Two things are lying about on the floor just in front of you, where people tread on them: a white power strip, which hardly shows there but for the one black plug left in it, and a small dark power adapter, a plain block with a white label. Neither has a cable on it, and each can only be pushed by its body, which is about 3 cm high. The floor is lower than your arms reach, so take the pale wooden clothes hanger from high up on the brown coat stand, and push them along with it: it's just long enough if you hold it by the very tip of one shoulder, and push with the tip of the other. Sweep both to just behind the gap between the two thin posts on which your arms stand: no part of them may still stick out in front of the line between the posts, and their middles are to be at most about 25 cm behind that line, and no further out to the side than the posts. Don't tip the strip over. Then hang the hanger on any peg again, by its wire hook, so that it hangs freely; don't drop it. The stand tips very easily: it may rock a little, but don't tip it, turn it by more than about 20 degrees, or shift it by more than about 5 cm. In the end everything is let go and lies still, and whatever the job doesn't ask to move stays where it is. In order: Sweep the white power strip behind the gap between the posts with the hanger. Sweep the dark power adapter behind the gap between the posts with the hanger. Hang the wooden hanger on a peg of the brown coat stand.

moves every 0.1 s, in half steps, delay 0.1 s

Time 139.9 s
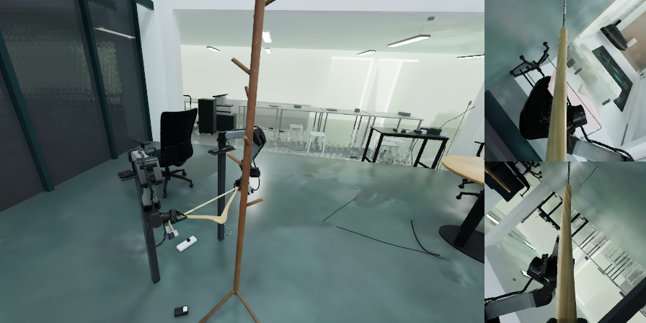C522 R432688489584531544449573546012 L500684558460537417556438445059

L514492522
L521486533
R502498500 L529478540
R500500500 L531472540
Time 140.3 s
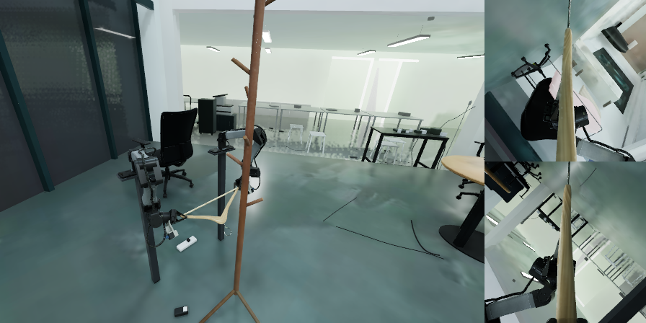C522 R432689489584531544449573546012 L501684562460539417557439445059

R499512506492496499490 L526472536495506497500
R498526511484492501490 L520474537494508499500
R493546517470486503490 L516478534492510499500
R486566527462482504490 L513478532490512502500
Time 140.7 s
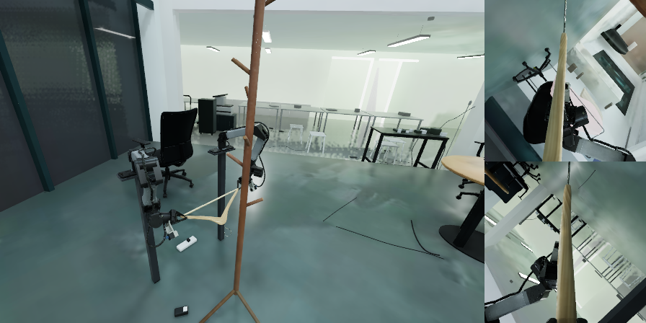C522 R432689488584533543449574543012 L507683568462539416554436445059

R475580536457478507490 L513478532490512502500
R466590542455474511490 L508480535490512504500
R458592539456474513490 L502482538491512506500
R456590529454474513490 L494486541491514509500
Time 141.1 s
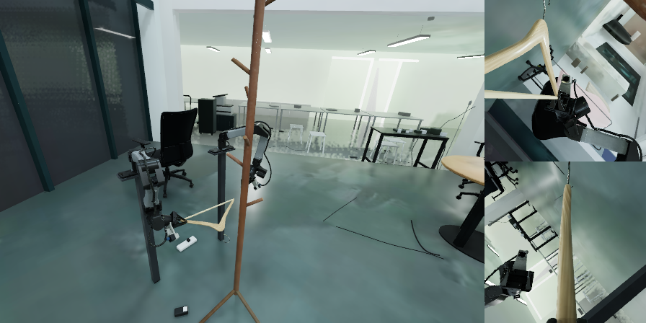C522 R431698489580543542445581522012 L513681572460537416548431446059

R455586521453472511490 L488488536494512511500
R454582517454472513490 L483486531496512513500
R455578507454470513490 L477484520500508512500
R454574501454470513490 L476488514502506514500
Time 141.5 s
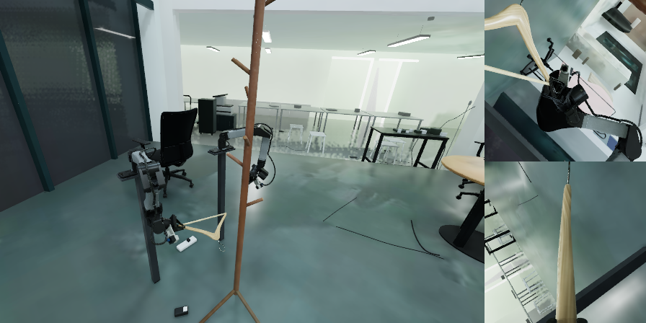C522 R428707488573556538441580495012 L516681576457533416545427448059

R456570493456470513490 L479490509502504512500
R456566489456470513490 L485492508504502512500
R459560484457470513490 L487494508504502512500
R461558482457468513490 L487496508504502512500
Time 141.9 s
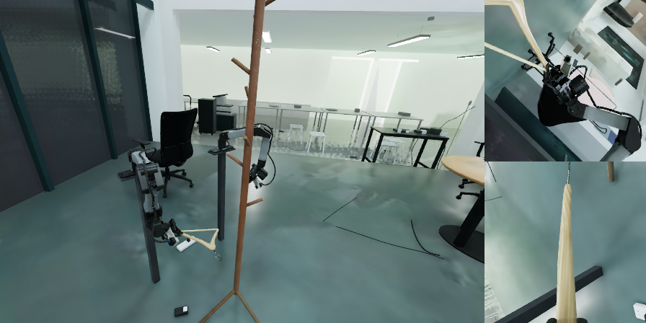C522 R425714482567567532441574468012 L514680576455532417545428447059

R466554477460468514490 L491496506504500510500
R469550472460468514490 L493498505503500506500
R473544470459466513490 L496498503
R478540465459466513490
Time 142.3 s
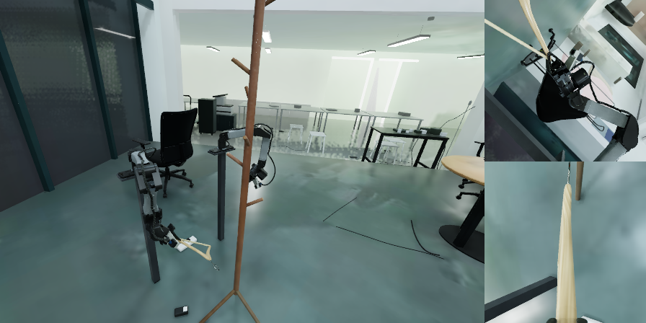C522 R424719474562575524445562445012 L513680577453532418547430446059

R484534460459466513490
R490530453459466511490
R498526450459464511490
R502522447457464509490
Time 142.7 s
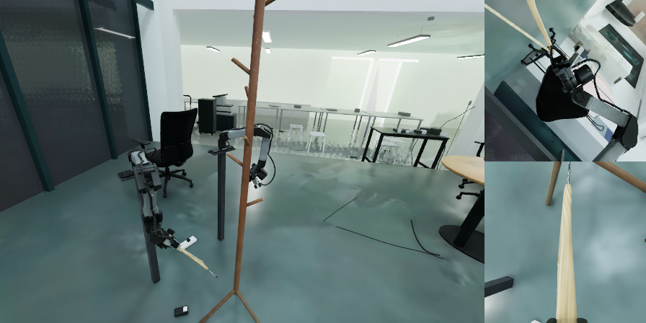C522 R424722465557581516453548426012 L513680577453532418547430446059

R506522448457464509490
R508520450457464509490
R511524456459462511490
R512528458459460511490
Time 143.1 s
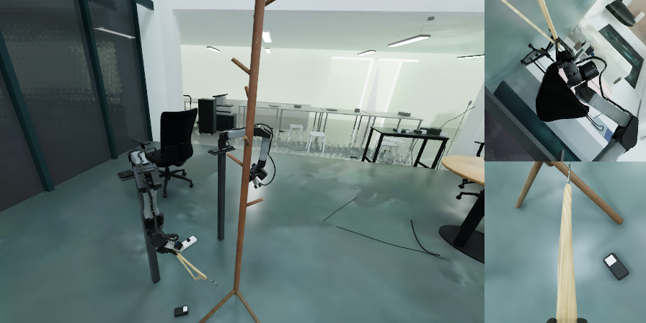C522 R427723456554584508465530411012 L513680577453532418547430446059

R510538472459458513490
R506550489462458514490
R496570513467456519490
R486584527467456521490
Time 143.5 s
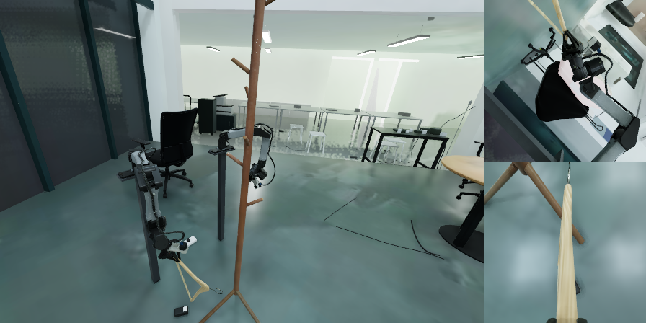C522 R431724446552585499481510402012 L513680577453532418547431446059

R477586536473462521490
R473578537479468520490
R474564530482474517490
R481552521484478513490
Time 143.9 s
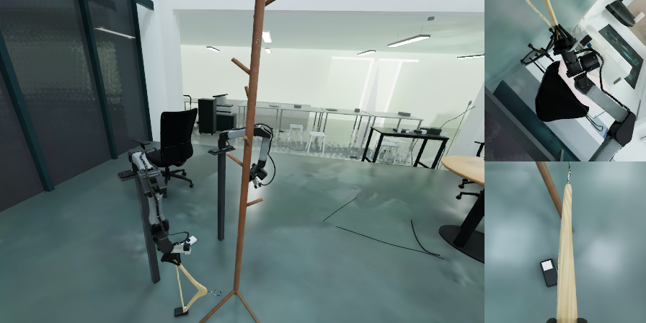C522 R430733449547588498498498400012 L513680577453532418547431446059

R485546519485482510490
R483544521487486510490
R482544525489486510490
R480544529492488511490
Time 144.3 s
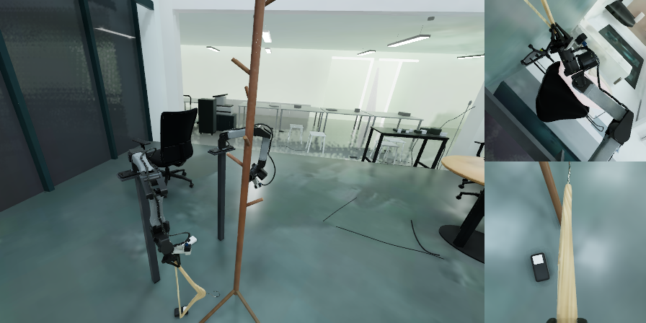C522 R430736450545589496505493400012 L513680577453532418547430446059

R480544527492488511490
R482538525493490509490
R483532521493492507490
R485528519495494507490
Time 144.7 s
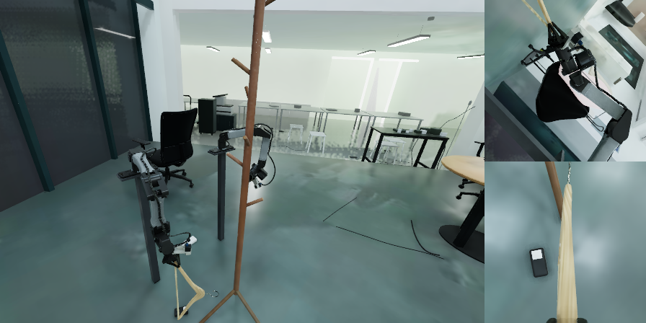C522 R429739451543590496508491401012 L513680577453532418547430446059

R487526518495496507490
R485528519497496507490
R485528519497496507490
R485524519499496506490
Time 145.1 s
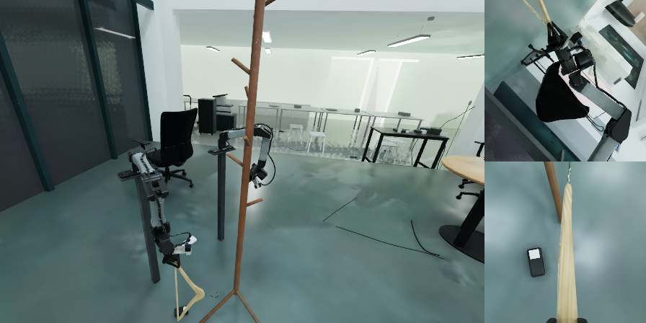C522 R428740451543590495509490401012 L513680577453532418547430446059

R488514514
R497504505
hold
hold
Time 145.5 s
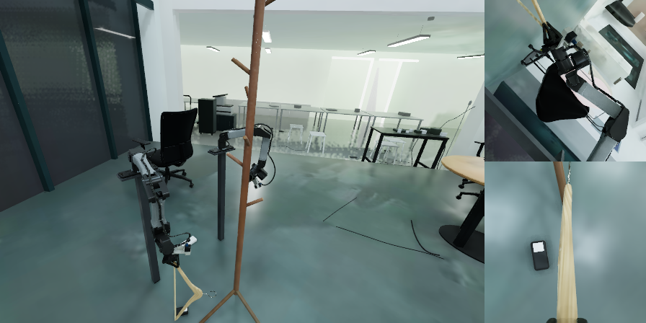C522 R426742454541591495511490401012 L513680577453532418547430446059

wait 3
R502504498500502498490
R499510496
R499512494500504498490
R496516499
R492520501
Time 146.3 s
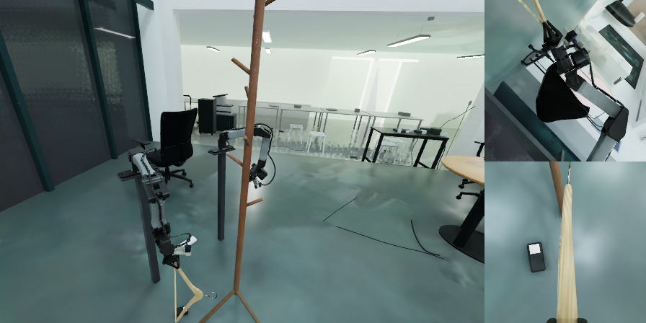C522 R427743453541591494511488401012 L513680577453532418547430446059

R492518501
R492520501
R490520502
R490518502
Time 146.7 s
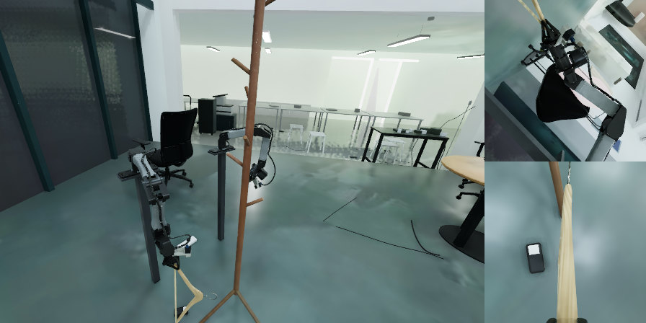C522 R427745453542591494511488401012 L513680577453532418547430446059

R488516504
R489516506
R490516504502504500490
R490516504
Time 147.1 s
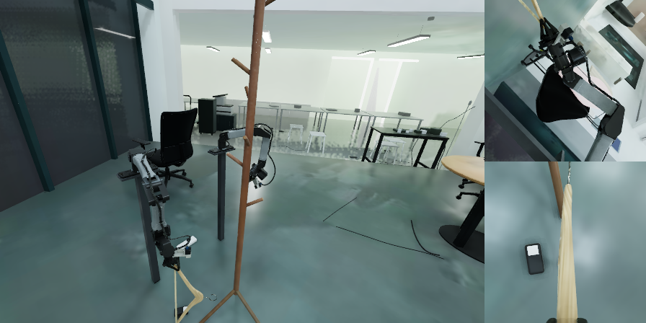C522 R427747453542591493511487401012 L513680577453532418547430446059

R488516504
R490514504
R494514501
R494512499
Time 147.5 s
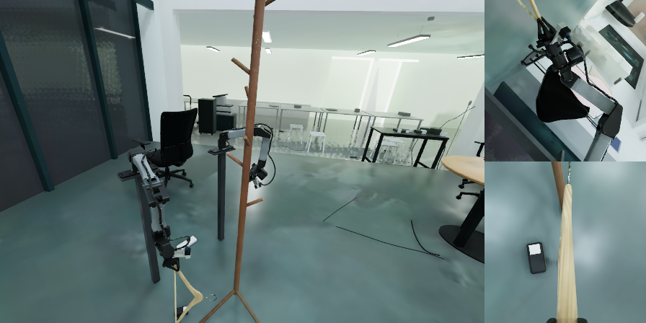C522 R426749454542591494511488401012 L513680577453532418547430446059

R493512497
R492514499
R492514501
R490516504
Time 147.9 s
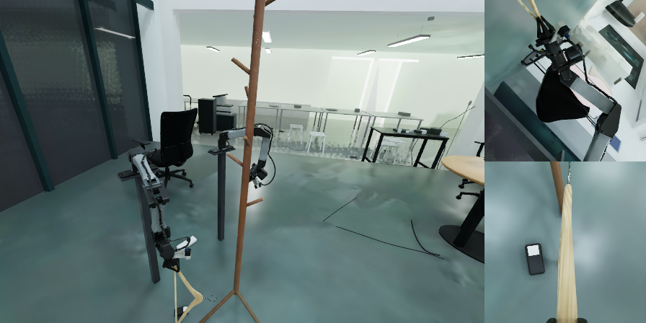C522 R427750453542590493511487401012 L513680577453532418547430446059

R500500500500500500490
hold
R498498500
R496500499
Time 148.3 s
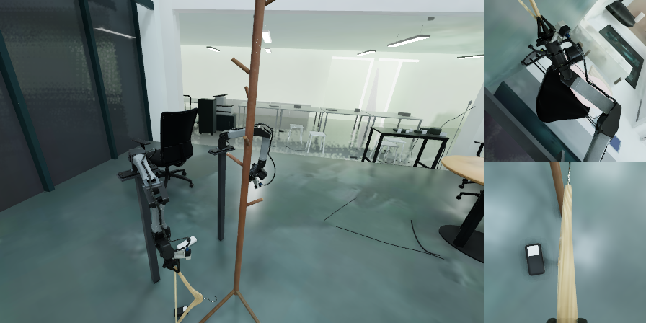C522 R427750453542590493511488401012 L513680577453532418547430446059

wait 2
R496496499502502500490
R495492497502504500490
R501490504504504499490
R506488509506504499490
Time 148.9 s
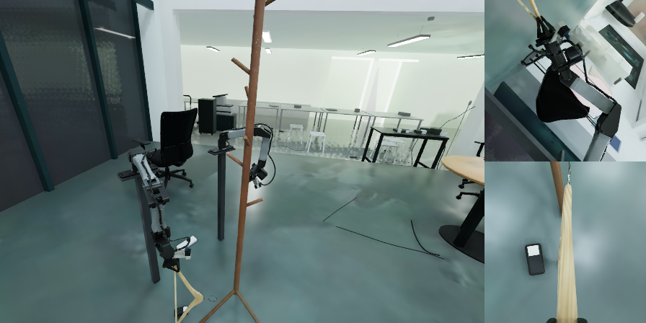C522 R427750454542590493511487401012 L513680577453532418547430446059

R510488513508504499490
R514488514510504500490
R517486518510504500490
R517486520512504500490
